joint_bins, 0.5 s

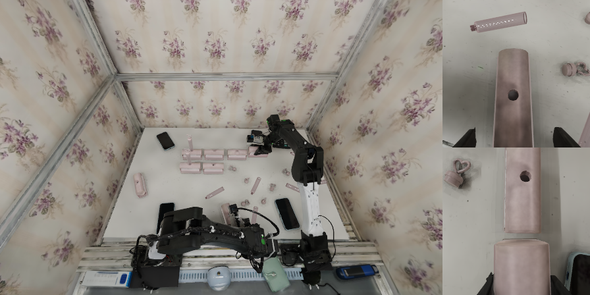R joints 7 141 126 -64 -28 -80, 502 -158 76, 11 49 -87, 99 -2 11, 46. L joints -91 115 78 -70 -42 -113, 109 -5 79, 68 20 -71, 28 -96 0, 67. Camera -133 56 875, 63 -2 -77, -2 -100 1

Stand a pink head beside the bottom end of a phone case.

128 126 101 157 127 131 109 142 128 107 162 125 147 184
